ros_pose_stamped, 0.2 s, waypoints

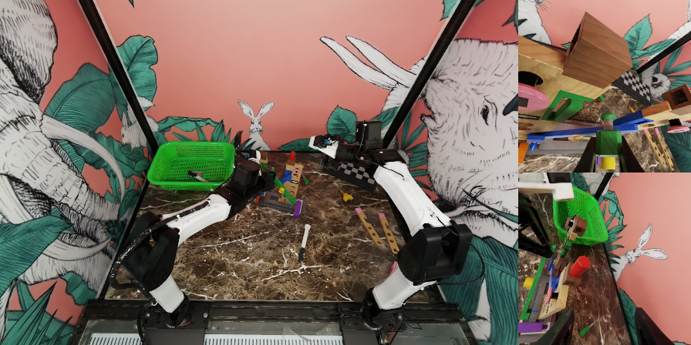R 438 -129 328, 52 75 -42, 80 -25 54, 56. L 411 7 227, 73 -54 -41, -24 -77 59, 20. Camera -122 54 879, 64 0 -77, 1 -100 1
right_pose: {position: {x: 0.4383, y: -0.1292, z: 0.3276}, orientation: {x: -0.586, y: -0.606, z: -0.531, w: 0.088}}
right_gripper: {position: 0.0559}
left_pose: {position: {x: 0.4109, y: 0.0074, z: 0.2267}, orientation: {x: 0.840, y: 0.030, z: 0.424, w: 0.337}}
left_gripper: {position: 0.0196}

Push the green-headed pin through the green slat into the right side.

right_pose: {position: {x: 0.4383, y: -0.1293, z: 0.3279}, orientation: {x: -0.587, y: -0.605, z: -0.530, w: 0.088}}
right_gripper: {position: 0.0564}
left_pose: {position: {x: 0.4214, y: 0.0064, z: 0.2310}, orientation: {x: 0.833, y: 0.047, z: 0.429, w: 0.345}}
left_gripper: {position: 0.0000}
